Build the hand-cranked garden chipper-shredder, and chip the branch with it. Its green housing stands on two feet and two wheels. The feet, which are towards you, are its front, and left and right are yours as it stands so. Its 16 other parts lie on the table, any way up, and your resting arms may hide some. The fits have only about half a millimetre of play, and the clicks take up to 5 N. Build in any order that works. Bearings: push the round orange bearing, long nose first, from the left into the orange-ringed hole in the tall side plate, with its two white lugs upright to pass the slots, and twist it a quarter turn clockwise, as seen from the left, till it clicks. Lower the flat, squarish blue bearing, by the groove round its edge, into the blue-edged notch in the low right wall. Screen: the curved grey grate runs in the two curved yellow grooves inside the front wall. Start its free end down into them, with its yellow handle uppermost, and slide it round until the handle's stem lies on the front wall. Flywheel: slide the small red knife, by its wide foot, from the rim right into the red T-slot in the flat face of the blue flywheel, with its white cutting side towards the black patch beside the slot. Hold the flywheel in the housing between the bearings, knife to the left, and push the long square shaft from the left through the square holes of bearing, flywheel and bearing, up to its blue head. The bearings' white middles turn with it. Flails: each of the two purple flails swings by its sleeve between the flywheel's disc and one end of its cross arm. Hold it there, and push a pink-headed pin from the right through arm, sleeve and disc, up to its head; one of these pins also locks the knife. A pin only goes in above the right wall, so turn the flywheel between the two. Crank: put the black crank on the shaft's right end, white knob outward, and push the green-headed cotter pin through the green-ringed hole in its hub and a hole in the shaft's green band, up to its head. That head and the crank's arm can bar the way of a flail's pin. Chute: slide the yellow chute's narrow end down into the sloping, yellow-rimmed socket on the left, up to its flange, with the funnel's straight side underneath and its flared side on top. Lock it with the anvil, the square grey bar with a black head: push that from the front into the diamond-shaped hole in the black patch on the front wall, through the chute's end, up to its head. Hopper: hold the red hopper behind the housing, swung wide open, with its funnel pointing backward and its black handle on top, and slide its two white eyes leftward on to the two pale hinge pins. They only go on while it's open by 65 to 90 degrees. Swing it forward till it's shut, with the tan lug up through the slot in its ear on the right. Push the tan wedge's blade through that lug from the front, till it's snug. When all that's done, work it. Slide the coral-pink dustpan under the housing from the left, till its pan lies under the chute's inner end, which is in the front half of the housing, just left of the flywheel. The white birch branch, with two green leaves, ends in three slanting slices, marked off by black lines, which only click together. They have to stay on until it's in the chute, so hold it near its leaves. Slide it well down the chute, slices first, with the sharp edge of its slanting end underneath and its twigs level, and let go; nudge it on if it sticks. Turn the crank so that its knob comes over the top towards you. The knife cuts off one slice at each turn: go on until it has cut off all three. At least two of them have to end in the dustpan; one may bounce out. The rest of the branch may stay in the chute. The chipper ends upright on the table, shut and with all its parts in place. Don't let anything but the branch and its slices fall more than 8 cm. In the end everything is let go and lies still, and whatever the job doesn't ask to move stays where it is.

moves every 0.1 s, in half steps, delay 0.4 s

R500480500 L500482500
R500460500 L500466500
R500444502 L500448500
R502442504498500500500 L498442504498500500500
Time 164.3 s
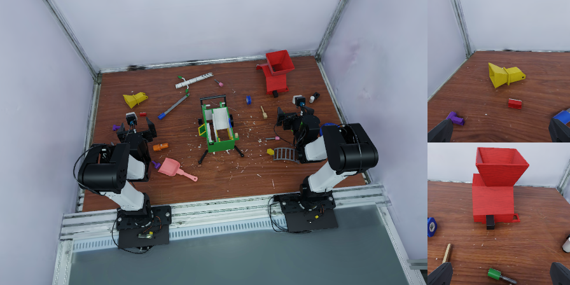C563 R580714402493524597600496509088 L421710384466516593594509532088

R502460500484500499500 L498456504488502499500
R500474496474498498500 L500468500478506496500
R499474490468496497494 L502476496470508495495
R499478484462496497494 L505482492465510493495
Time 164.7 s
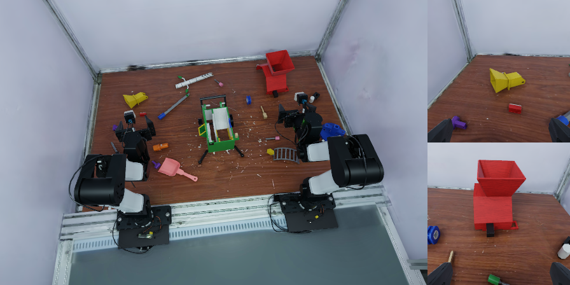C563 R580705402493520598600496508088 L421703384467513593594508533088

R500484474454496496493 L511486487461512492495
R499486466452496494500 L514488481457512490500
R496488453448494493494 L517490471453514490495
R493490445444492493500 L517486465449514489500
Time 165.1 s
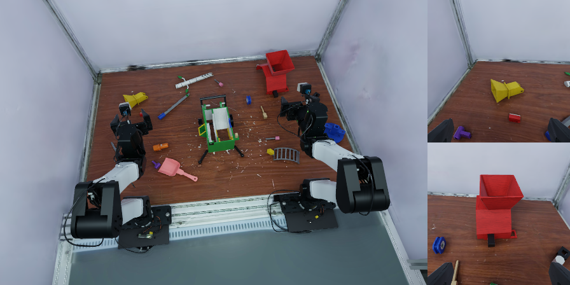C563 R580695402492527596599496510082 L420693384469519593595509530084

R492490435442492493493 L522488454447516487493
R493488427440490493495 L527488446443518487495
R493490417436490492493 L532492439441520487493
R492490411434490494495 L532492433439520486500
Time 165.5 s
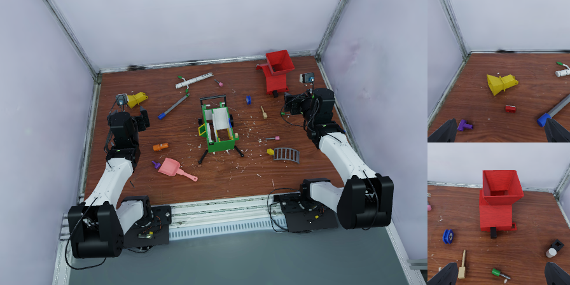C563 R579688399491542591599496512077 L422688383474534591597511523079

R492492411432490494492 L534496431439520486493
R490492409432490494495 L533498427437520486500
R489496419440490495495 L533494427439520486494
R491496427448490495500 L531488428441520489500
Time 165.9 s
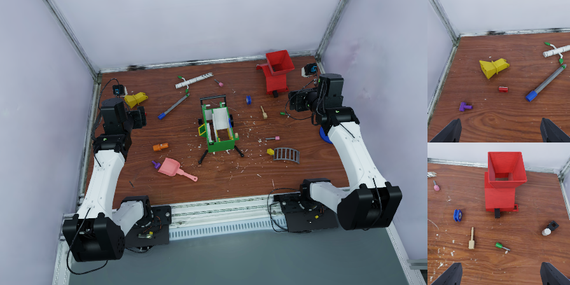C563 R579678390490564577599497515068 L426680378485557581599509512070

R493510441462492497500 L526494438453516490500
R496514457474494498500 L519500445463512493500
R495514469484494499500 L514504453468510493500
R493506483490496499500 L509498467478508496500
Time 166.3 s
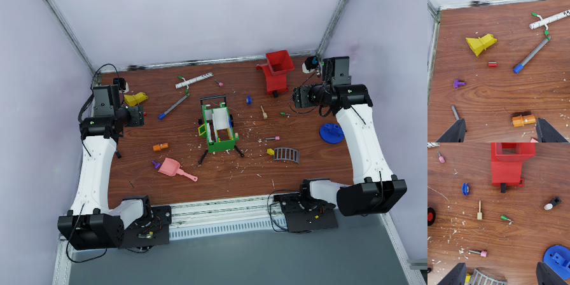C563 R578673382490581558598499519061 L430675371496576564600505501062

R493502489494496499500 L506494478486506497500
R495500493 L503496484492504497500
R496498496 L503496488
L501494494
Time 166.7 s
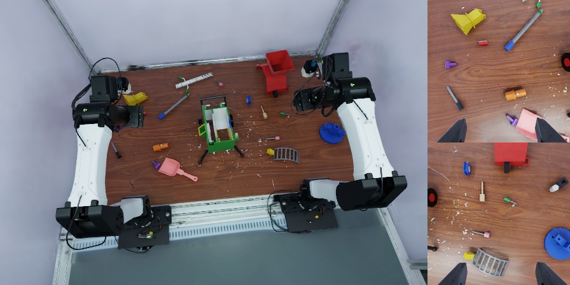C563 R578675377490586550598500519061 L433675366500585552600502497062

L500492496
L500492498
L500496498
hold
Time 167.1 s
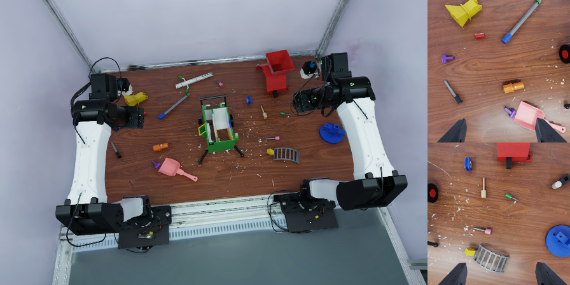C563 R578675376490587548598500520061 L433675364502588548600500495062

hold
hold
hold
R484516521
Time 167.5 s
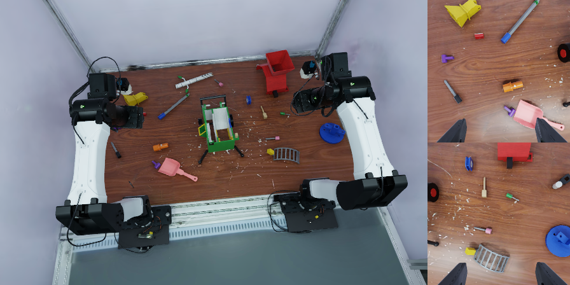C563 R577675376490587548598500521061 L433674363503588548600500494062

R470534537496502500500
R459548556494504499493
R460556565492510497493
R462556567494512497500
R480538548498512498500
R479532550500514498500
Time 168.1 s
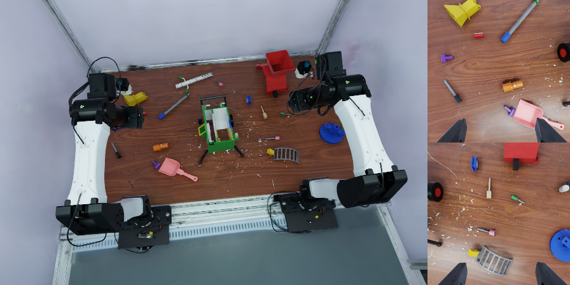C563 R572678380487588545597501525058 L433675363503588548600500494062

R475532556500514498500
R462540567498512498500
R475528554500512498500
R475524554502512498493
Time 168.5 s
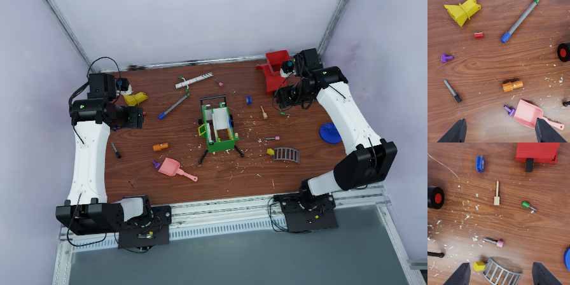C563 R566686387488591540597502524055 L433675363503588548600500494062

R471522556502512498493
R460530569500512498500
R473530552498512496500
R478534548498512496500
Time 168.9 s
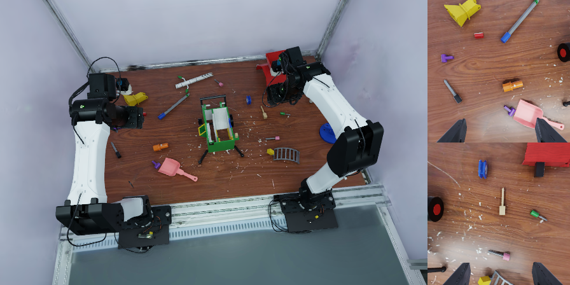C563 R560692394490593536597502523052 L433675363503588548600500494062

R475534550498512496500
R466540563498512496500
R476534548498510496500
R480542544496510496492
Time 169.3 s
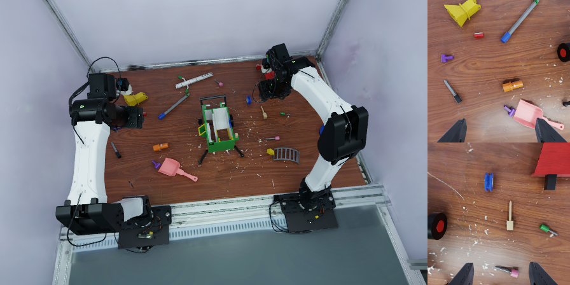C563 R553698402491594534598502522048 L433675363503588548600500494062

R482544545496512496492
R473554556496512496500
R482548539494510495500
R491552531494510495500
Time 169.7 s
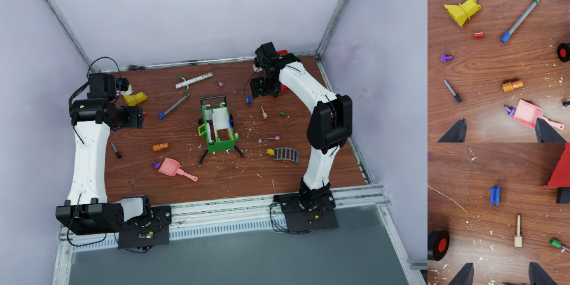C563 R547703409492595531598502521047 L433675363503588548600500494062

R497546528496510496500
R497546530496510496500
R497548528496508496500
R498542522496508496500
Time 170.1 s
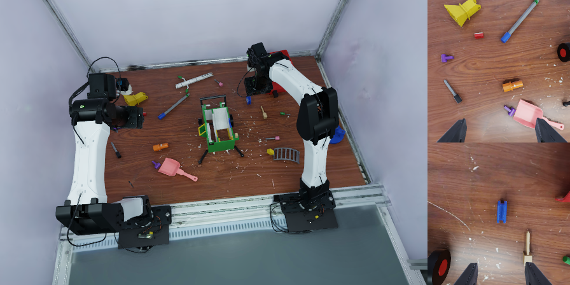C563 R542711415493596528598502519041 L433675363503588548600500494062

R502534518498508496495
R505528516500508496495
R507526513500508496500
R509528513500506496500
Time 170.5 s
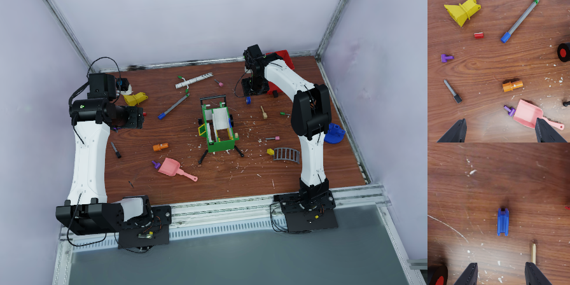C563 R541718419494597525598501518041 L433675363503588548600500494062

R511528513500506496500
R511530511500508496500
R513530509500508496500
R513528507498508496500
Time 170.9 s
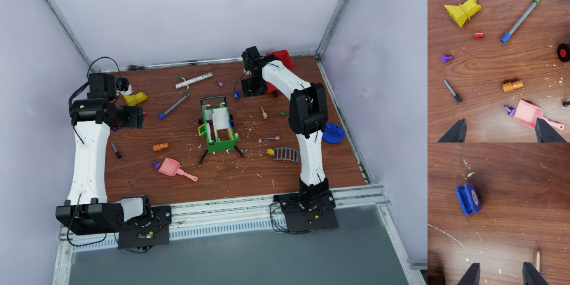C563 R540720420494597525599501517037 L433674363503588548600500494062

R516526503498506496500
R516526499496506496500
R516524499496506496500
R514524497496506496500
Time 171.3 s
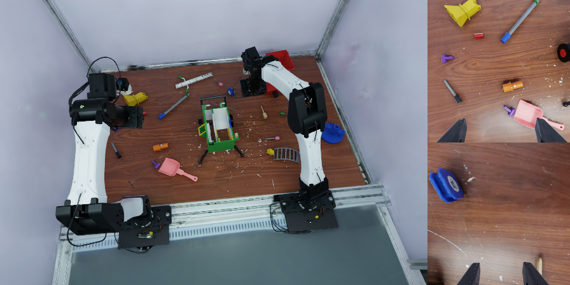C563 R539721422494596526599502517037 L433674363503587548600500494062

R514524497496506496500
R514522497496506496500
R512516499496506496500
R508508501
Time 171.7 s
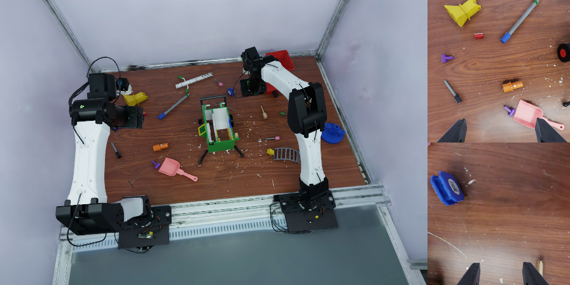C563 R539721422494596527599502517037 L433674363503587548600500494062

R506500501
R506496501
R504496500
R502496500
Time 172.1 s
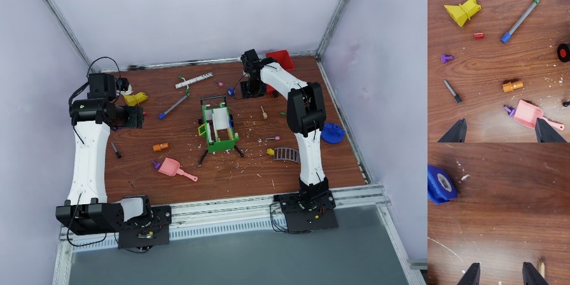C563 R540725422496597525599500515037 L433674363503587548600500494062

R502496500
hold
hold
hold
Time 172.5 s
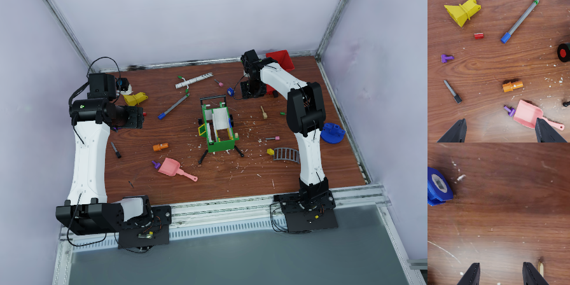C563 R541725422497597525599500514037 L433674363503587548600500494062

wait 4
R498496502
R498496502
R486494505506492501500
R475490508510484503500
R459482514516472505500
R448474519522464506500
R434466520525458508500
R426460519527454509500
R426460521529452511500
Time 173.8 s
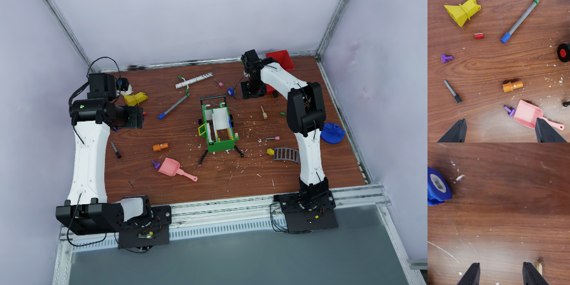C563 R541725423496596526599500517037 L433674363503587548600500494062

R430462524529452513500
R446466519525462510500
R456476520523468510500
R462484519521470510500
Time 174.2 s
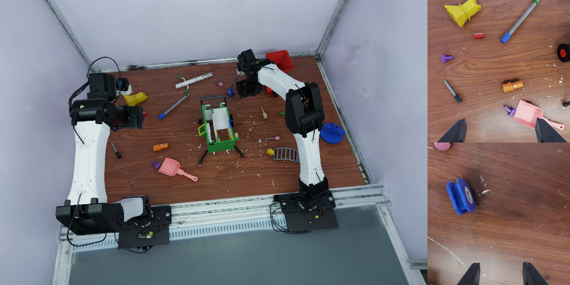C563 R534724425491594532595499531037 L433674363503587548600500494062

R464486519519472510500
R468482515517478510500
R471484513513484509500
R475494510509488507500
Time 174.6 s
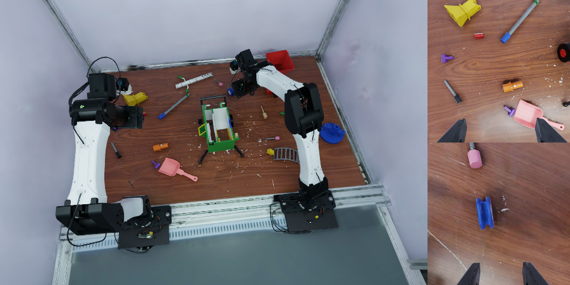C563 R529724428482591538588498547037 L433674363503587548600500494062

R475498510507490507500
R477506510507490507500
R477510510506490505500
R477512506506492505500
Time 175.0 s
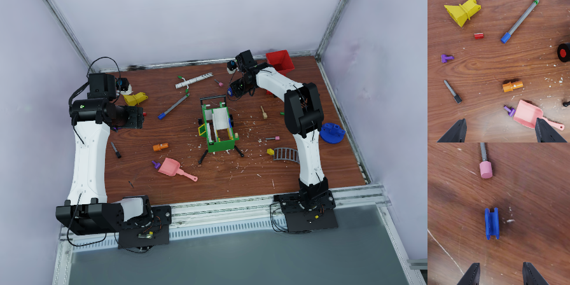C563 R527723430478589541585497552037 L433674363503587548600500494062

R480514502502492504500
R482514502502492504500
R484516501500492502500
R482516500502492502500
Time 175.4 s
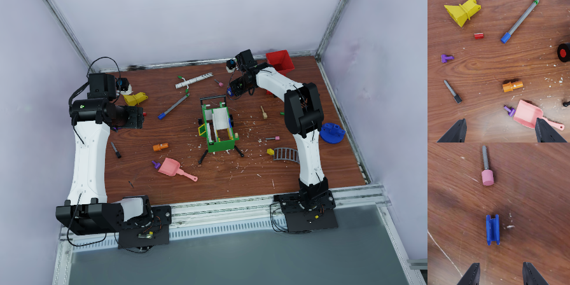C563 R526723431477587543585497553037 L433674363503587548600500494062

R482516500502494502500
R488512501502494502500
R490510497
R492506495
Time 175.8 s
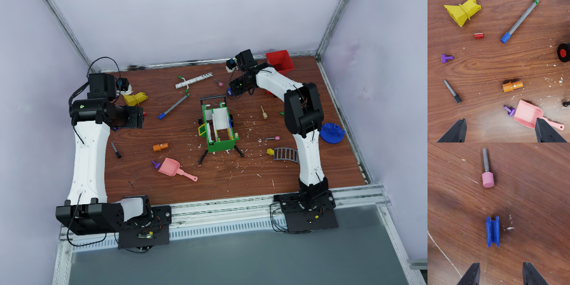C563 R526723432476587543584496553037 L433674363503588548600500494062

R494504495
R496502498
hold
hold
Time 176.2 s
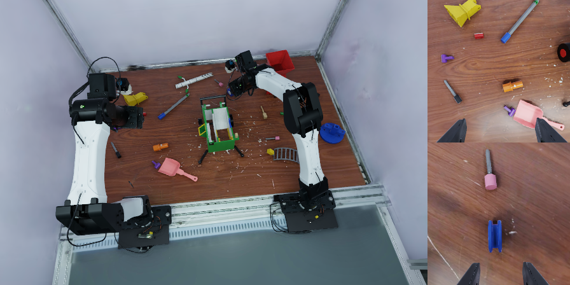C563 R525724432475586544583497555037 L433674363503588548600500494062

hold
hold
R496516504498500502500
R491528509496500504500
